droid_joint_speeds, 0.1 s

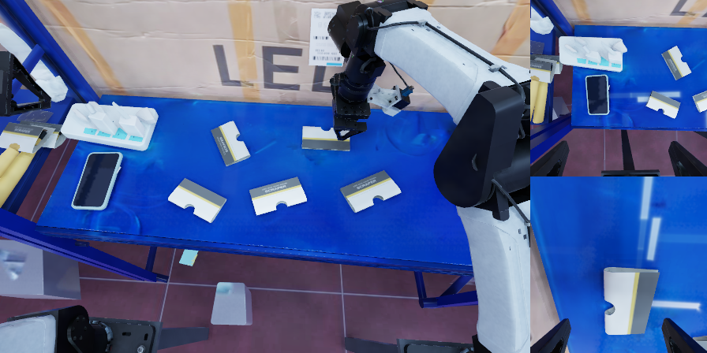R joints 21 143 133 -76 -1 111, 467 -126 60, 7 4 -100, -100 -1 -7, 85. L joints 12 78 99 -85 7 11, 276 349 311, 46 -2 -89, -2 -100 1, 95. Camera 49 2 559, 47 6 -88, 6 -100 -3

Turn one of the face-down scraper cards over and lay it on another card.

[0.00, 0.02, -0.12, 0.10, 0.00, -0.01, 0.10, 0.00, 0.00, 0.00, 0.00, 0.00, 0.00, 0.00]
